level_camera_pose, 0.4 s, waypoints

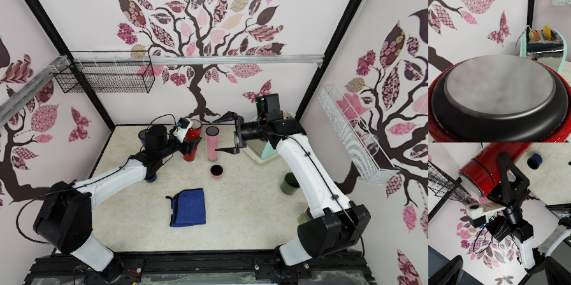R 12 440 401, -92 36 17, 10 62 -78, 91. L -88 552 505, 65 24 73, 72 14 -68, 65. Camera 798, 0 77 64, 100 0 0
R503610350408536517510562422091 L478638376565524573572514432065

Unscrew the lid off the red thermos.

R502608349407534516510564424091 L476621361540552575545560434024
